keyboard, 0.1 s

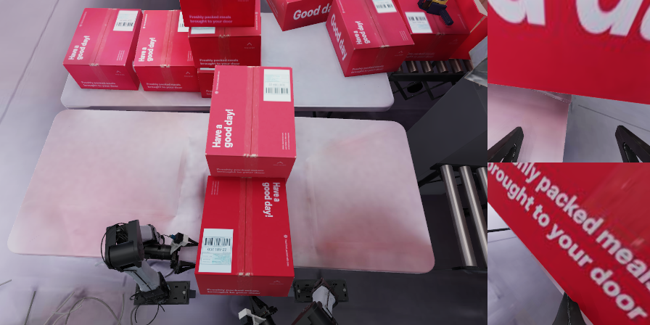R 34 1139 5, -46 18 87, 71 -51 48, 0. L -186 1191 151, 96 27 -4, 7 -40 -91, 94. Camera 1248, 1 91 42, 100 -1 0

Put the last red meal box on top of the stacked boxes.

R> r1
